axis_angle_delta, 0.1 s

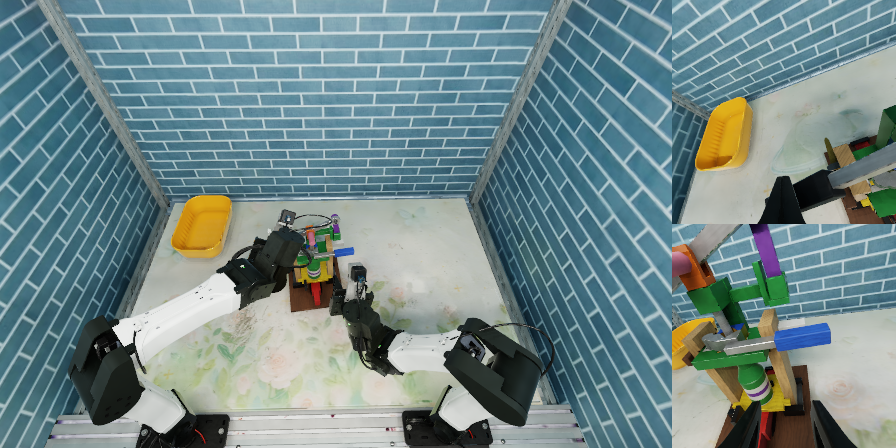R 315 -71 161, 96 22 -18, 19 -96 -20, 37. L 380 104 243, 88 15 -46, -6 -91 -41, 0. Camera -126 -45 914, 64 -1 -77, -2 -100 0

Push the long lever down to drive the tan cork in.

right position: -0.8 1.2 -2.9; rotation: -0.50 0.67 -0.54 6.6; gripper: 3.8
left position: 0.3 0.0 2.9; rotation: -0.55 -0.80 0.24 2.7
